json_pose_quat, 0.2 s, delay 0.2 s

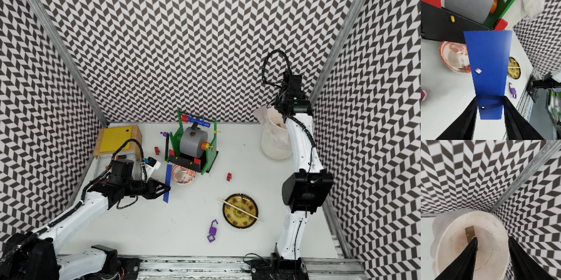R 556 -392 337, 75 -43 -50, -21 -88 43, 50. L 263 125 138, 30 -76 -57, -52 -63 57, 41. Camera -103 -68 887, 63 2 -78, 1 -100 -1
{"right": {"position": [0.556, -0.392, 0.337], "rotation": [0.249, 0.867, 0.000, 0.432], "gripper": 0.050}, "left": {"position": [0.263, 0.125, 0.138], "rotation": [0.386, 0.867, -0.186, 0.255], "gripper": 0.041}}

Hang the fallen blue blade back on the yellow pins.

{"right": {"rotation": [0.248, 0.867, -0.001, 0.432], "gripper": 0.051}, "left": {"position": [0.282, 0.114, 0.146], "rotation": [0.453, 0.838, -0.014, 0.303], "gripper": 0.039}}
